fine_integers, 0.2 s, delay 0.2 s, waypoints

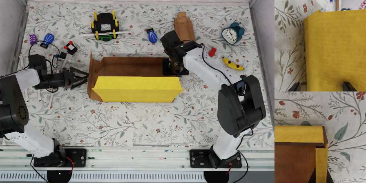R 352 -143 45, 15 -1 -99, 0 -100 1, 8. L 319 222 63, 26 -90 -35, -1 -36 93, 54. Camera -6 11 867, 31 -1 -95, 1 -100 1
35224,-14273,4472,31263,-40,2432,839,31868,22153,6298,19293,1605,2590,5373

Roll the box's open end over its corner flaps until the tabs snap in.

35271,-14355,3632,31165,-5,2287,0,31861,17856,7831,19262,1688,2599,5424
